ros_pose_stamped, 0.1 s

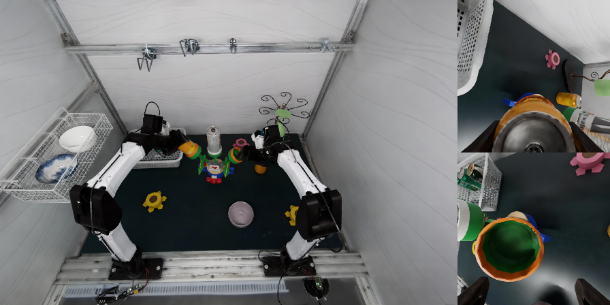R 395 -151 215, 41 54 -73, 14 -83 -54, 87. L 459 145 253, 57 -47 -68, 13 -76 64, 66. Camera -135 -60 882, 65 -1 -76, -2 -100 0
right_pose: {position: {x: 0.3948, y: -0.1513, z: 0.2154}, orientation: {x: -0.931, y: -0.004, z: -0.222, w: 0.291}}
right_gripper: {position: 0.0873}
left_pose: {position: {x: 0.4593, y: 0.1446, z: 0.2533}, orientation: {x: 0.901, y: 0.161, z: 0.262, w: 0.306}}
left_gripper: {position: 0.0656}

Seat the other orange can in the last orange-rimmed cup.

right_pose: {position: {x: 0.3948, y: -0.1980, z: 0.2280}, orientation: {x: -0.921, y: 0.004, z: -0.332, w: 0.203}}
right_gripper: {position: 0.0882}
left_gripper: {position: 0.0252}
